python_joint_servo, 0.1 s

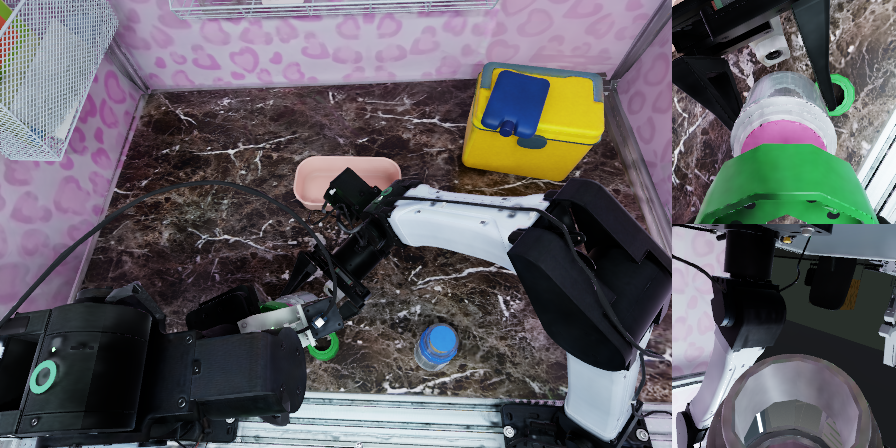R joints 47 116 75 -36 -80 94, 137 90 150, -70 69 -18, -68 -72 -14, 66. L joints -84 66 74 -84 -23 -12, 88 114 242, 41 -17 -90, -87 -38 -32, 68. Camera -4 -8 699, 46 9 -88, 4 -100 -8
right.servo_j([0.828, 2.024, 1.311, -0.632, -1.388, 1.639])
right.gripper.move(0.066)
left.servo_j([-1.470, 1.144, 1.287, -1.473, -0.409, -0.202])
left.gripper.move(0.068)

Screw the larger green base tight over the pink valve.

right.gripper.move(0.024)
left.servo_j([-1.464, 1.139, 1.282, -1.466, -0.402, -0.452])
left.gripper.move(0.027)
